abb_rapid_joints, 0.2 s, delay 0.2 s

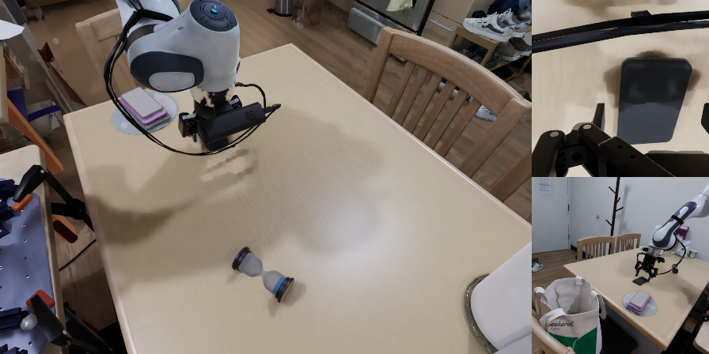R joints -14 33 23 -127 19 158 -102, 527 132 15, -3 32 -95, -100 -1 2, 88. Camera 372 -423 533, 31 55 -78, 87 -49 -1
MoveAbsJ [-14.4,32.9,23.4,-127.3,18.9,157.7,-102.1], vmax, fine, tool0;
g_MoveTo 87.6;

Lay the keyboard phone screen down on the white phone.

MoveAbsJ [6.4,29.6,7.0,-127.2,4.1,157.4,-81.2], vmax, fine, tool0;
g_MoveTo 87.4;
